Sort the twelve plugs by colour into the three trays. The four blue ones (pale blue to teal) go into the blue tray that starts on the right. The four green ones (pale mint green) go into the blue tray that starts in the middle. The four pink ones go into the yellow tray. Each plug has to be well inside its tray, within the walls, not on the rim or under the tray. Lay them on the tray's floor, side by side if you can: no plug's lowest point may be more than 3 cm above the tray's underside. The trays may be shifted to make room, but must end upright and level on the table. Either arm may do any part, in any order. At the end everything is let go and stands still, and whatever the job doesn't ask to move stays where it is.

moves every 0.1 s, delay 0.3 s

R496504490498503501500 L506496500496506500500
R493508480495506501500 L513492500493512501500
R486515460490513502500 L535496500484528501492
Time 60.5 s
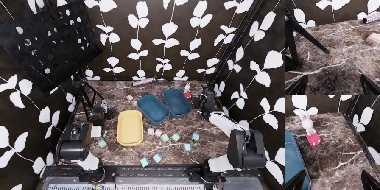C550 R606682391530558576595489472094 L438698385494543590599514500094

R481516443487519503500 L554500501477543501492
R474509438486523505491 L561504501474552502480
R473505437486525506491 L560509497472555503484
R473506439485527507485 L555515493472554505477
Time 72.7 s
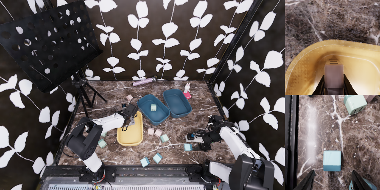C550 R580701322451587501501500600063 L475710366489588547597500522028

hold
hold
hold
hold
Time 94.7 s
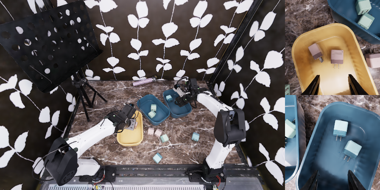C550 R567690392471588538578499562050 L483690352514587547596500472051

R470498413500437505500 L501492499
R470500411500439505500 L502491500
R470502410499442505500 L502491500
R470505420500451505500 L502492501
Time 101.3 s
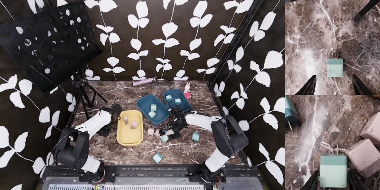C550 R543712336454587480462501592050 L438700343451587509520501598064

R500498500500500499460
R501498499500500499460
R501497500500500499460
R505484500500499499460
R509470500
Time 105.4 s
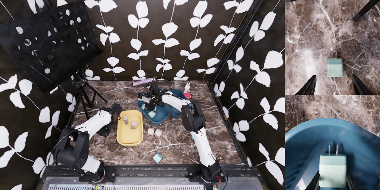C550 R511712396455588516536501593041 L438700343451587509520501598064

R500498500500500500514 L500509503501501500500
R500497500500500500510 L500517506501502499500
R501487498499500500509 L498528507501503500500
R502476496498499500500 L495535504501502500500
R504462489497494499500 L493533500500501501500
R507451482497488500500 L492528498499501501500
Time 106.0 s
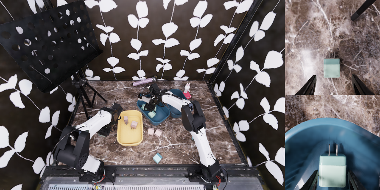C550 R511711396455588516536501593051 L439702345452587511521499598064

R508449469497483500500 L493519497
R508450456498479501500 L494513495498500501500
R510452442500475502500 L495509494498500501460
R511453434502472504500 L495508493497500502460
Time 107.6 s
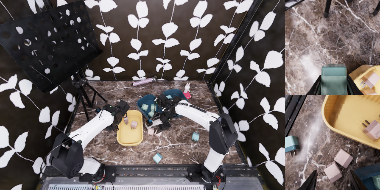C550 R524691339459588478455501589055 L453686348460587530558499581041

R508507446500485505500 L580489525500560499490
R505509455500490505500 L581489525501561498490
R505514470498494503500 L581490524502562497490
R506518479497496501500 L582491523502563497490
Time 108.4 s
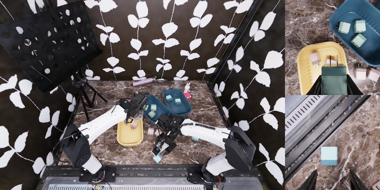C550 R529699311466588467430500572055 L492678361503588547599503489041

R506502489496499499500 L581511521502561494490
R507502489496499499500 L578519520501560493490
R506501490496499499500 L568533519503554493490
R504499493497500500500 L559543518504548492490
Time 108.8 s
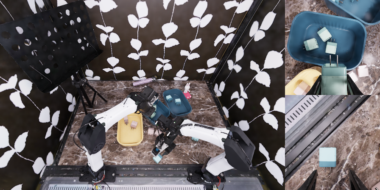C550 R529700311465588468430498571055 L517681370530589534572502431041

R502497495 L538548510503536493490
R502497496 L525547507502528493490
R501497498 L514533504501517493490
R501498499 L511524504501510492490
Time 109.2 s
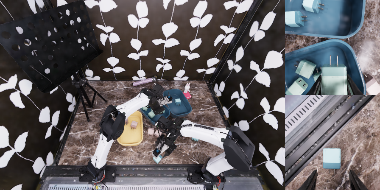C550 R530701309466587465430501571055 L536696378542590515532501405041

L508518501500505493490
L506516499498502495490
L506511499498501495490
L506507499498501495490
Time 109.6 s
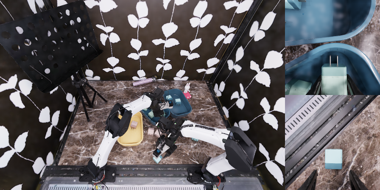C550 R530700308466587464430501571055 L538707379544590509518501402041

L506505498498501495490
L506504498498501495490
L506504498498501495490
L505504498498501495490
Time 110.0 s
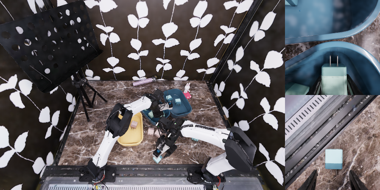C550 R530700308466587464430501571055 L538710379544589509517501402041

L505502498498501495490
L504500499498501496490
L503499500
hold
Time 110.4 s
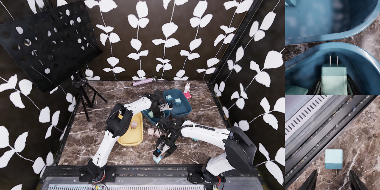C550 R530700308466587464430501571055 L539711379545589508517501401041

hold
hold
hold
hold
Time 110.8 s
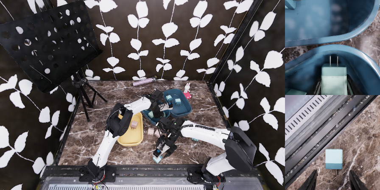C550 R530700308466587464430501571055 L540711379548587507516499401041

R496509501 L499499501500500501514
R493518502502501501500 L499498500500500501511
R490527501 L498488500500499501510
R488534501502502501500 L497478500
R490533501502501500500 L493467498500494503500
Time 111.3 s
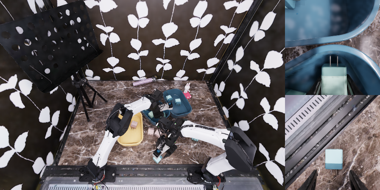C550 R530700308466587464430501571055 L540711379548587506516498401041

R493530501501501499500 L489459496499490506500
R496521502 L476454494500485507500
R498516502501500498500 L465448494501482507500
R499511501501500498460 L452448490502478507500
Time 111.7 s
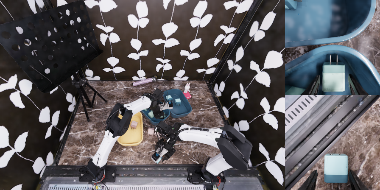C550 R529710306466587464430502571055 L539709378546588505518496402051

R500510501500500498460 L444456485502475508500
R501509501500500498460 L436470482500472510500
R501509501500500498460 L435478480498471511500
R504490506500503498460 L435482479497470511500
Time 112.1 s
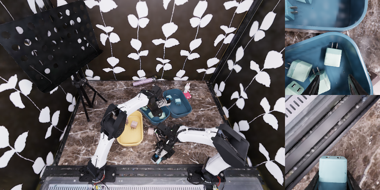C550 R529713305466587464430502571041 L531697376540591511534496406051

R507471511500506498490 L434484478497470511500
R516457529500516497490 L434486476497470511500
R521448548500525498490 L434486475496470510500
R526455566500536498490 L435488475496472509500
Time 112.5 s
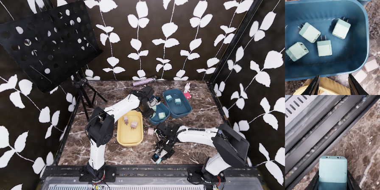C550 R530712305466587464430503572041 L513692369528595516558496419051

R529465573499542497490 L434489474496473509500
R529474579499548497490 L435491474496476508500
R527477587501552498490 L437491474496478508500
R528478590502555498490 L443492476496483507500
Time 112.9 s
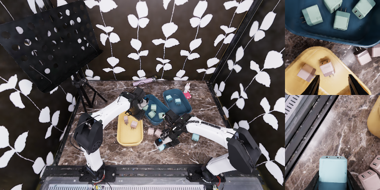C550 R534699319457587474449500586041 L497689363518597516577496436051

R529479592502557499490 L449494478497486506500
R531482592502558499490 L462496483499492504500
R533483593502559499490 L472498488500495503500
R534485595504557500490 L484498492501499503500
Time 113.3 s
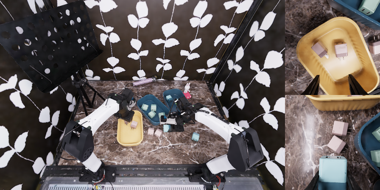C550 R544691343451587497498502600041 L480687357510598515590497456051

R535486598505556500490 L490498494
R534493598507550500490 L493497494502501503500
R532500598508546501490 L493497494502501503500
R526520579508537500490 L493497494502501503500
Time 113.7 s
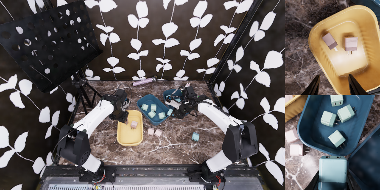C550 R555686370460588525557503582041 L471687355508599513593497464051

R520537562508530500490 L494496496502501502500
R511547538507519499490 L495497498
R505552524506511499490 L497500498
R503545516505506499490 L498502498
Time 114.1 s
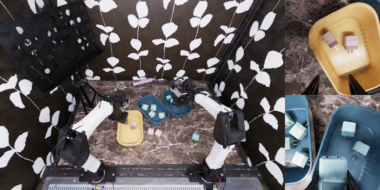C550 R562690393474588540585502552041 L470687353508599514593498464051

R503534515505504499490 L498501499
R500521515505502499490 L499500499
R498514514505501499490
R498509513505501499490
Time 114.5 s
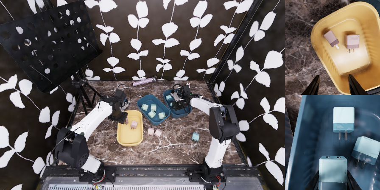C550 R564707395479589540590503542041 L469686353507599515593499463051

R499507511504501499490
R500506511504501499490
R500505511503501498490
R500506511503501498490
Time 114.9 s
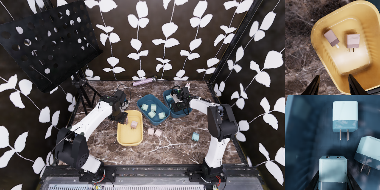C550 R564710395479589540591503542041 L469686353506599515593500463051

R500506511503501498490
R500504510503501499490
R501499509503501499490
R501498506
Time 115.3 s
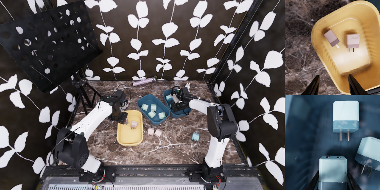C550 R564711396479589541591502542041 L469686353506599515593500463051

R501498504
R500498503
R500498502
R500498502
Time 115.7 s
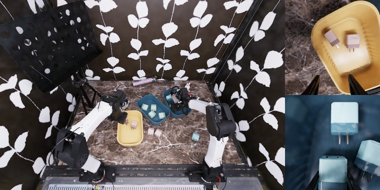C550 R564712397480588542591501542041 L469686353506599515593500463051

R499498501
R499498500
hold
hold
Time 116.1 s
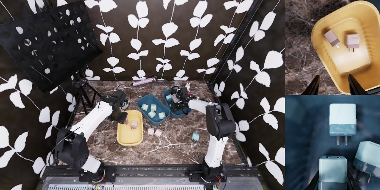C550 R564712398480588543591500541041 L469686353506599515593500463051

hold
R500499499500500500514 L508501503502500501500
R500498499500500500509 L516501505504499501500
R501485495498502499508 L530503505508499502500
R503473492496504498500 L541506504510499503500
R510456480491511496500 L551507502513502504506
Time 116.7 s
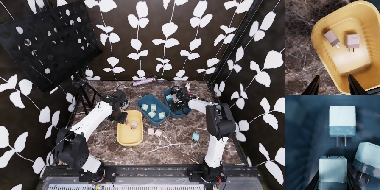C550 R564712398480588543591500541046 L469686353506599515593500463051

R517442467487517495500 L556507502516503505506
R527444447484524494504 L562505502518504504511
R534455430482528494500 L565502503520505502508
R542476415478533495509 L565501503521505501510
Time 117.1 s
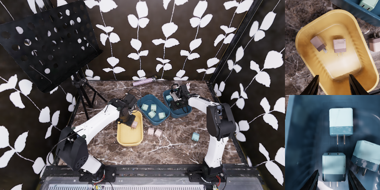C550 R564706397484590539593501537050 L483686351505597524591506458055

R546491408476536495506 L566500503522505500507
R545505404474536498508 L567500503521504499506
R542509404474536501505 L569500502521504498500
R540511409477533503500 L566501502518503497500
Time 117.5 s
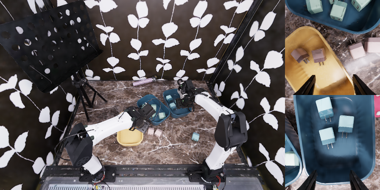C550 R571689382495595532599501512057 L502689347505593537584516448068

R536512413479530504500 L562503501516503496500
R531516426484524505500 L552506504512502496500
R526519437488518505500 L543510506510501496500
R516524458492511503500 L523514507506500499500
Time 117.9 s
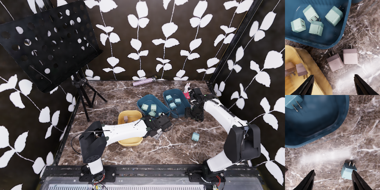C550 R584691357502599512598500478063 L522692343508586550578525443072

R508528474494504501500 L507517507503500501500
R503521487496501500500 L502512506
R501513493 L501509504
R501507494 L503506503
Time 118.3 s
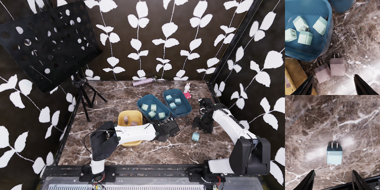C550 R593696341501600501591500460063 L531696343511583554577528442072

R500506491 L504505504
R500506490497500501500 L504505504
R500506489496500501500 L503505503
R500505490497500501500 L502506503
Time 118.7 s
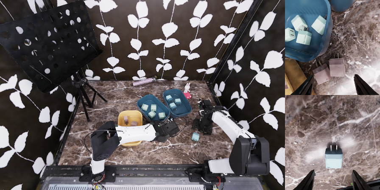C550 R593699341501600501591500459063 L531697343511583554576528442072

R500502493 L501505502
R500501495 L501503502
R500499497
R500498498
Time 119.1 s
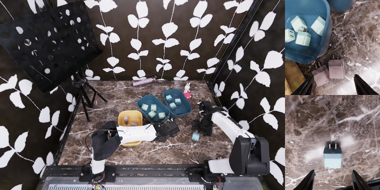C550 R593701339501600499591499459063 L532698344511583555576529442072

R501498498
R501499499
hold
hold
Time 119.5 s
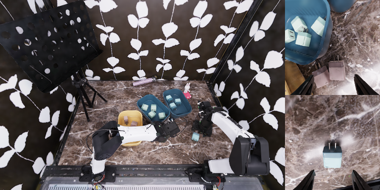C550 R593701338500600499591499459063 L532699344510582556576530443072

hold
R498509501 L501504502
R495518503501500500500 L503509504
R495528506 L505517507500500498500
R496533510504500500500 L505522509
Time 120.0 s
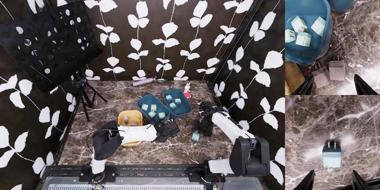C550 R593701338500600499591499459063 L532699344510582556576530443072

R496532509503501500500 L503523509
R497528507502501500500 L502522507
R497519507501501499496 L501517505499500499500
R498513505500501499500 L500514504
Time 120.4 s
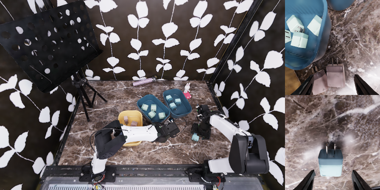C550 R592709336500600497592499460063 L533704346510582556576530443072

R498509504500501500460 L500509502
R499507502500502500460 L500506501
R499506502500502500460 L500504500
R499506502500501500460 L500503499
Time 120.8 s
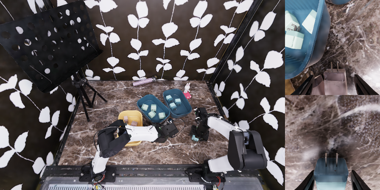C550 R592714336500600496592498461051 L533709348509582557576531443072

R499486501500499500460 L500503499
R499465501500496499460 L499504499
R494449515498488500490 L499503499
R489440531497481500490 L500503499
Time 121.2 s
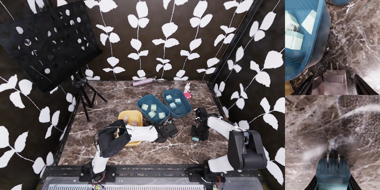C550 R592714336500600496592498461041 L533709348510582557577530443072

R483449550496473500490 L500502499
R479462558494469500490 L501501499
R478474562494468500490
R478479564496468500490
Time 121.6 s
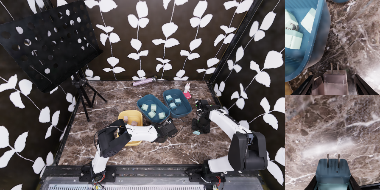C550 R590699344500600499596500471041 L532710348510582556577530443072

R478488566499471500490
R477496568500473500490
R479516563503477499490
R481533558506481500490
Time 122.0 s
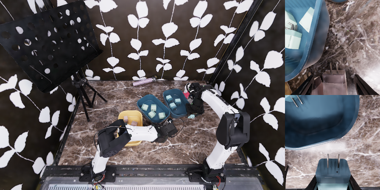C550 R583689368500600497600500500041 L533710348510583555577529443072

R488550533503487499490
R493558521503491500490
R496551510502495499490
R497543505500497499490
